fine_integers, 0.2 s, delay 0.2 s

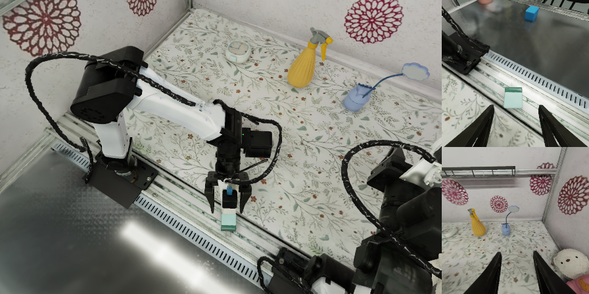R 265 -304 271, 99 0 -16, 0 -100 1, 47. L 35 -34 70, -67 -37 -65, -50 87 2, 67. Camera -84 -85 694, 38 22 -90, 51 -86 0
26515,-30412,27129,23895,4,20295,4725,3462,-3382,6985,5988,-22100,2526,6716

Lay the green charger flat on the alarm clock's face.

26515,-30412,27127,23895,5,20294,4760,1689,-4994,2249,5733,-22204,2542,6622
